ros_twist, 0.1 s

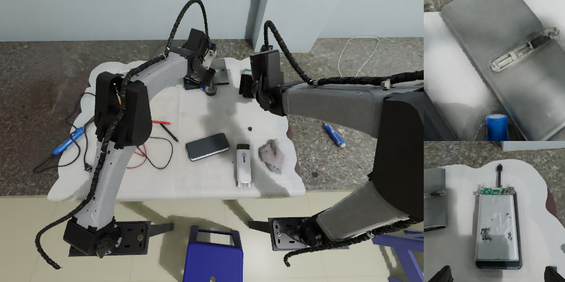R 475 -172 100, 79 -10 -60, -13 -99 0, 78. L 579 2 20, 51 -28 -81, -49 -87 0, 17. Camera 42 -6 552, 42 -1 -91, -2 -100 0

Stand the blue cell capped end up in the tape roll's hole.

right_twist: {linear: {x: 0.024, y: 0.118, z: 0.018}, angular: {x: -0.04, y: -0.40, z: 1.01}}
right_gripper: {position: 0.067}
left_twist: {linear: {x: 0.008, y: -0.005, z: 0.095}, angular: {x: -0.06, y: -0.12, z: -0.02}}
left_gripper: {position: 0.012}
